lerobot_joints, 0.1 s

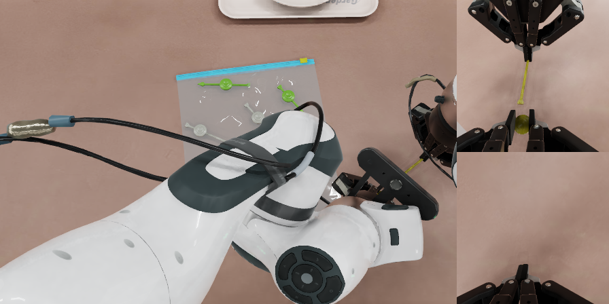R joints 56 4 -19 -159 6 163 83, 310 -300 45, 0 0 -100, -77 -63 1, 2. L joints -101 52 31 -99 36 177 -78, 236 -221 47, 48 -45 -76, -69 -72 -1, 20. Camera -1 0 865, 35 3 -94, 3 -100 -2
{"right_j1.pos": 55.9, "right_j2.pos": 3.8, "right_j3.pos": -18.7, "right_j4.pos": -159.1, "right_j5.pos": 6.0, "right_j6.pos": 162.7, "right_j7.pos": 83.0, "right_grip.pos": 3, "left_j1.pos": -100.8, "left_j2.pos": 52.1, "left_j3.pos": 30.7, "left_j4.pos": -98.5, "left_j5.pos": 35.7, "left_j6.pos": 176.5, "left_j7.pos": -77.7, "left_grip.pos": 23}

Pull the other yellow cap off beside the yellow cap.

{"right_j1.pos": 55.9, "right_j2.pos": 3.5, "right_j3.pos": -18.7, "right_j4.pos": -159.4, "right_j5.pos": 5.9, "right_j6.pos": 163.0, "right_j7.pos": 83.1, "right_grip.pos": 0, "left_j1.pos": -104.3, "left_j2.pos": 54.3, "left_j3.pos": 33.3, "left_j4.pos": -98.1, "left_j5.pos": 33.2, "left_j6.pos": 173.2, "left_j7.pos": -83.7, "left_grip.pos": 0}
